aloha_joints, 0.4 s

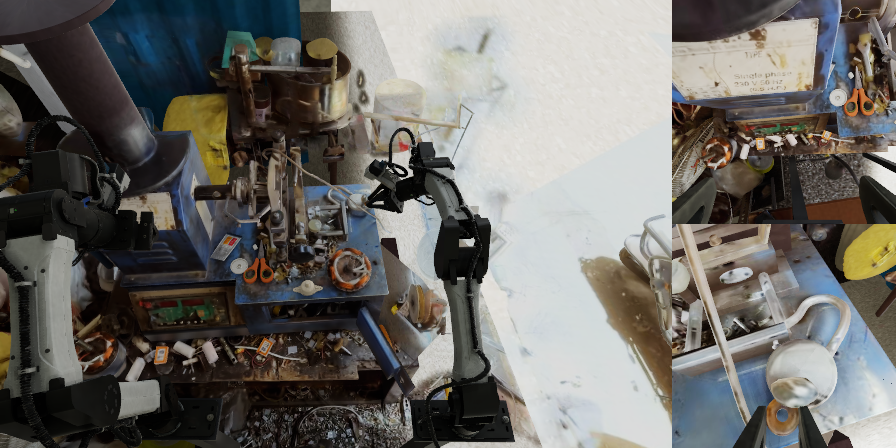R joints 4 155 141 -62 -52 -63, 546 -138 56, 10 79 -60, 97 -21 -11, 21. L joints 13 76 98 -85 6 11, 268 353 303, 47 -1 -88, 0 -100 1, 94. Camera -142 -29 933, 57 -1 -82, 0 -100 2
[0.220, 1.326, 1.708, -1.478, 0.105, 0.192, 1.00, 0.074, 2.702, 2.469, -1.078, -0.900, -1.101, 0.22]

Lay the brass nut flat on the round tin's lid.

[0.220, 1.326, 1.708, -1.478, 0.105, 0.192, 1.00, 0.077, 2.680, 2.474, -1.002, -0.883, -1.089, 0.19]
